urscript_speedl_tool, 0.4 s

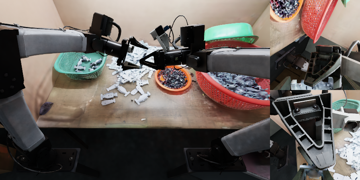R 33 337 400, -94 28 18, 30 48 82, 24. L 29 333 413, 96 26 -14, 29 -87 39, 79. Camera 549, 0 80 60, 100 0 0

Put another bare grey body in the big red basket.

speedl(in_tool([0.004, 0.019, -0.055, -0.05, 0.00, 0.02]), a=5) # right
rq_move(208) # right
speedl(in_tool([0.010, -0.002, -0.047, 0.05, 0.06, 0.02]), a=5) # left
rq_move(37) # left
